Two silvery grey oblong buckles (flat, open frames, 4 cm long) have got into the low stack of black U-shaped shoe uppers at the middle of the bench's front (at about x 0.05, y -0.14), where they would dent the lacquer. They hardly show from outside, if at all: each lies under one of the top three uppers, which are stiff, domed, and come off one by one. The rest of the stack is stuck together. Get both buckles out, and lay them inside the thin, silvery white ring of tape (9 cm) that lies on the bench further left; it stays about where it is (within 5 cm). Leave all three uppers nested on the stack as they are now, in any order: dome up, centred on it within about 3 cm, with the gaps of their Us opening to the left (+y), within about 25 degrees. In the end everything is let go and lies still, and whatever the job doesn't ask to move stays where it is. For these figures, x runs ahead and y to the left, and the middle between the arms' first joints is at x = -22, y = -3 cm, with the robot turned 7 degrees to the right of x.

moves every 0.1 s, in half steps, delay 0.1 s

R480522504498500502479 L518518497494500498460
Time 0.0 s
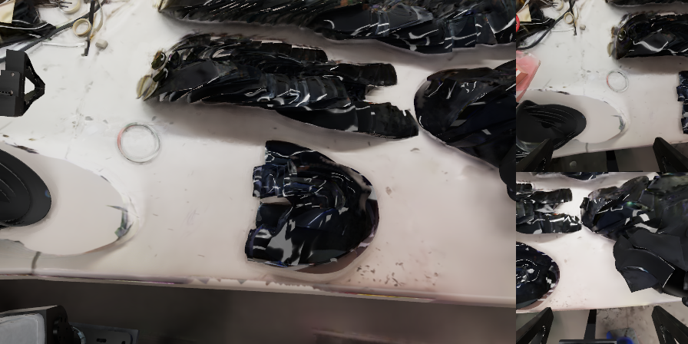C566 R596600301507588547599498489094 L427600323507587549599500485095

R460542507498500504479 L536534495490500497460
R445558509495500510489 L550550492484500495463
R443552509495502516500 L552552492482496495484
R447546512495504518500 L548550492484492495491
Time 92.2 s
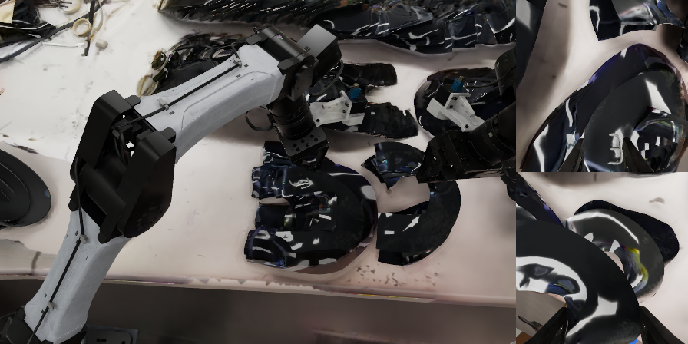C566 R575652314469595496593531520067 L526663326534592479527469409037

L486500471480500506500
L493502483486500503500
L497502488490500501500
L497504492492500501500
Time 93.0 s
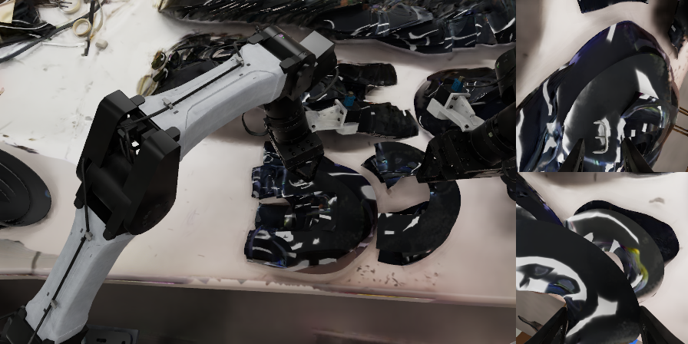C566 R575652314469595496593531520067 L524663322530590469529461413037

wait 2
L500506502500496502500
L498512500496494504500
L498516500496492504500
L498520500495488506500
L498522500493486509500
L498522498493488509500
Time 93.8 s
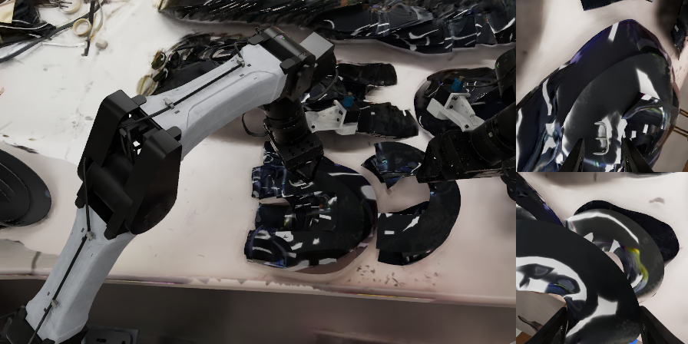C566 R575652314469595496593531520067 L524664321529590469531460414037

L498522500495490506500
L498514500496494504500
L498508502
L500508502
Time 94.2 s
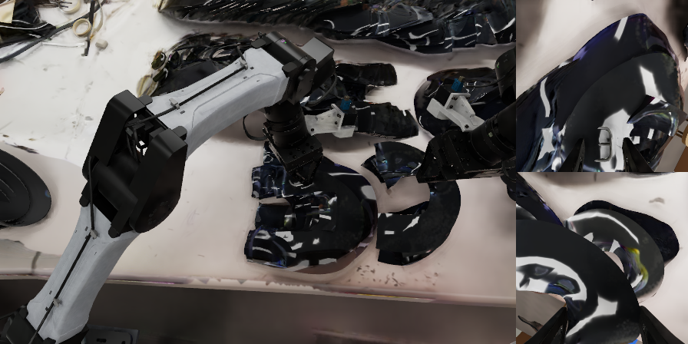C566 R575652314469595496593531520067 L523667321528590467534459416037

L500508500
L500510500
L500510500
L500512500
L500512500
L498514500498496504500
L498516498
L498516498496498504500
L498516498
L498516498
L500500500500500500500
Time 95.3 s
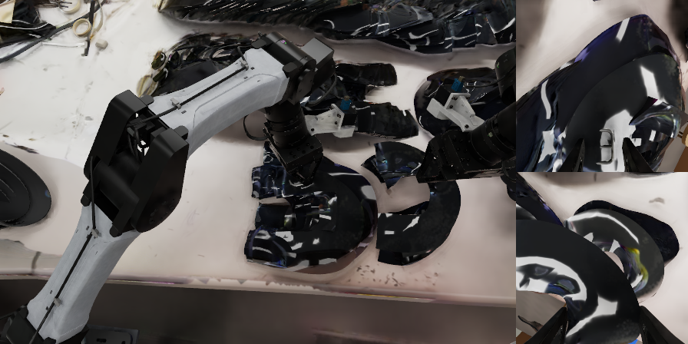C566 R575652314469595496593531520067 L524667321528590467534458416037

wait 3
L500502500
hold
L500504500
L500504498
L500506498
L500506498
L500508498
L500508498498500502500
L500510498
L500512498
L500510498
L500512498
L500512496
L500514496
L500514496
L500514496
L500514496
L500514496
L500512496
L498512496
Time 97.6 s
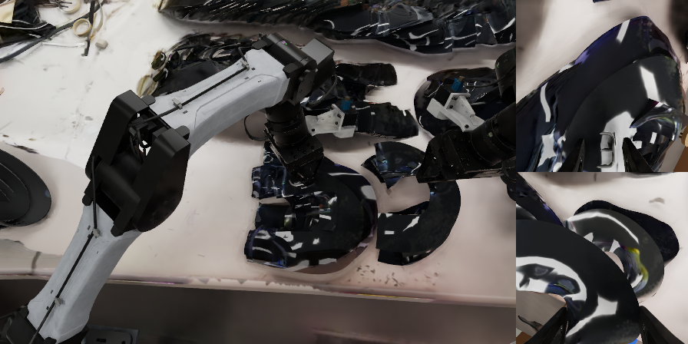C566 R575652314469595496593531520067 L524668322529590467534458416037

L496510496
L494508497
L494508497
L500500500500500500500
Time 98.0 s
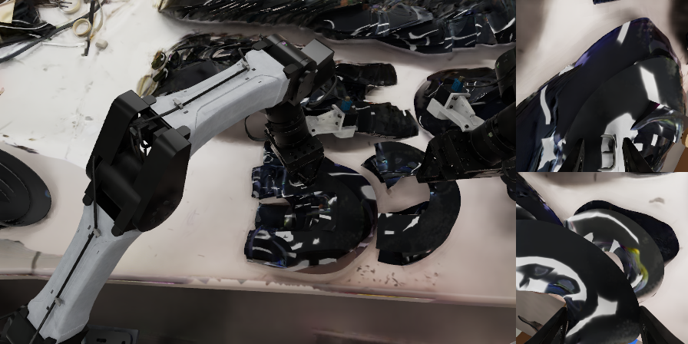C566 R575652314469595496593531520067 L524668322529590467534458416037

hold
L500498500
L500496500
L500494500
L500492500
L500490500
L498488502
L498486502
L500486500
L502486498
L502486496
L502486496
L502484496
L502484494
L502484494
L501484492
L503482492
L503482490
L503482488
L503482488
L503482490
L503482490
L503482488
L503482488
L503482488
L503482490
L503482490
L503482488500502500495
L503482488500502500495
L503482488498502500494
L503480488498500500494
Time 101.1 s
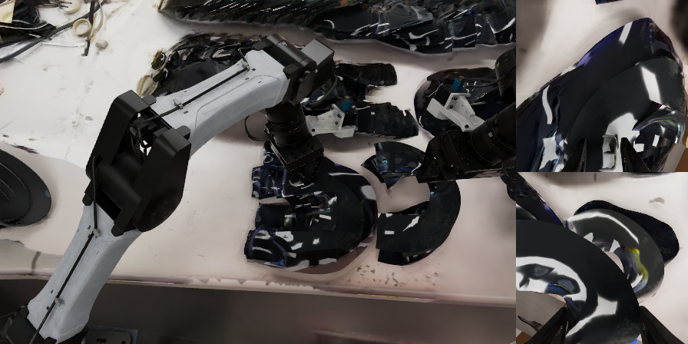C566 R575652314469595496593531520067 L524669322529590467534458416033

L503480488498500500494
L505482488498500500494
L505482490498502498494
L503482494498502498494
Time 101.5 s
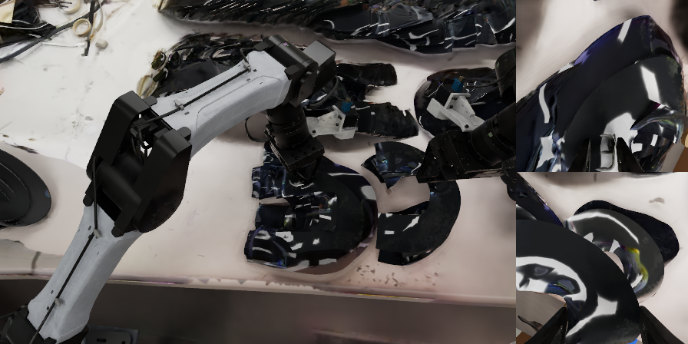C566 R575652314469595496593531520067 L524668320527590466535458416025

L502484506
L503488518503498494500
L501492516503498494500
L503494514506498496500
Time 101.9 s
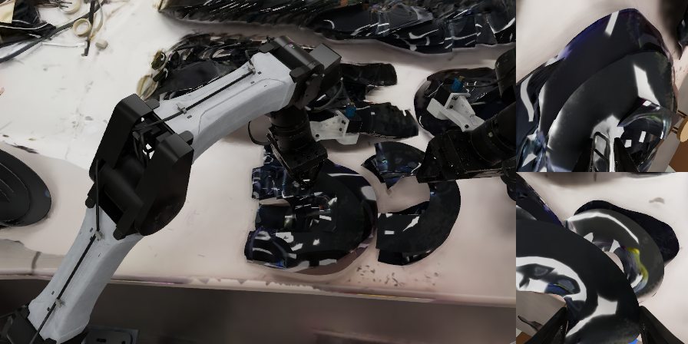C566 R575652314469595496593531520067 L525667318526590464534457417021

L505496514506498496500
L505496514506498496500
L503496512504498496500
L501496510
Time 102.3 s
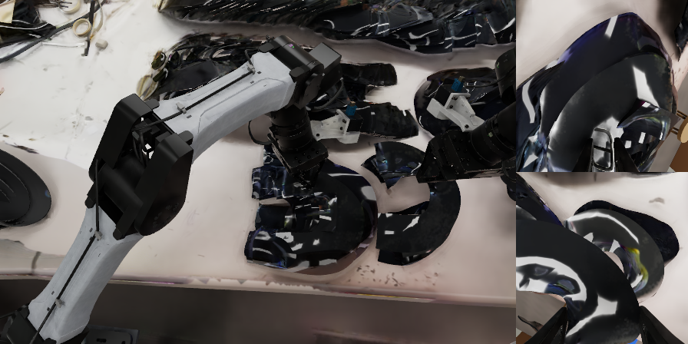C566 R575652314469595496593531520066 L525667318527589465533457416021

L498498506
hold
L500504500
L498504498
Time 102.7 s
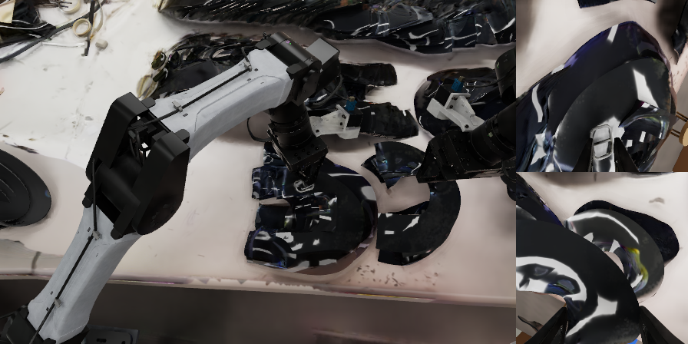C566 R575652314469595496593531520066 L525666320529589466533457416021

L498504498
L498504498
L498506498
L498504498
L498504498
L498504498
L498504498
L498504498
L500504498
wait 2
L500500498514500505512
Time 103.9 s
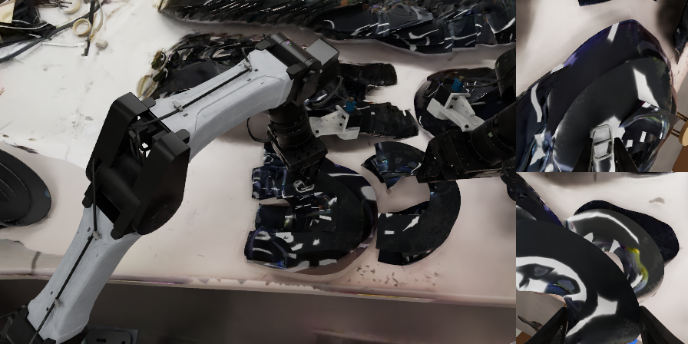C566 R575652314469595496593531520066 L525666320529589466533457416021

L498500496529500508512
L496494500541498509507
L504484504549498508500
L509486511553496508500
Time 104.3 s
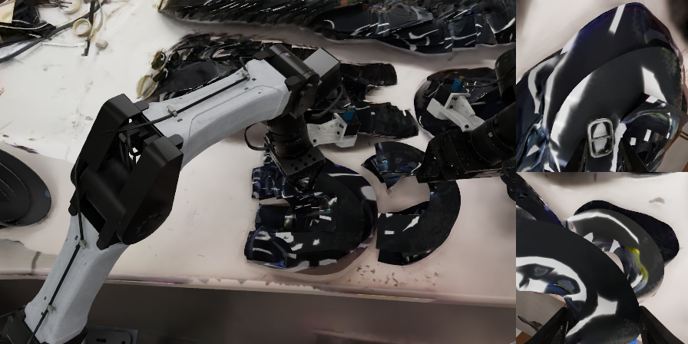C566 R575652314469595496593531520066 L523667317524593474535467412032

L510490521555494506500
L508492525542494503500
L510492529530494500500
L513490531520496498500
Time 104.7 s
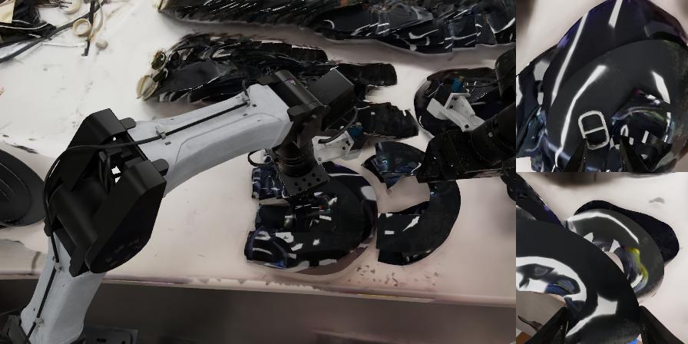C566 R575652314469595496593531520066 L523666315520598493535486408032

L508494523512496499500
L505494518510498499500
L507494513508498497500
L507494511506498498500
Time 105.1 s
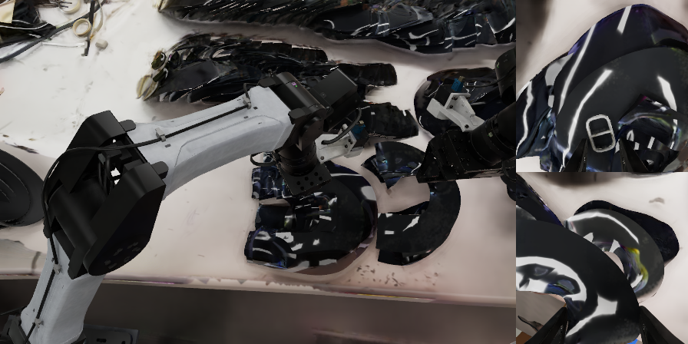C566 R575652314469595496593531520066 L523666317520598498536490407032

L505494508
L504494504
L504494502
L502494502
